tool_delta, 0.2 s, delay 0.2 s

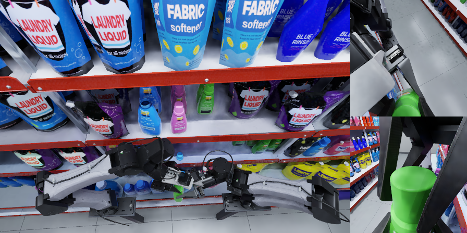R -12 741 154, -95 9 -29, -30 -1 96, 46. L -5 688 154, 62 73 -29, -40 -2 -92, 31. Camera 969, -2 84 54, 100 3 0

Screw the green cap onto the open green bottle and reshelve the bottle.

R515489500508505493455 L515508495493508508519
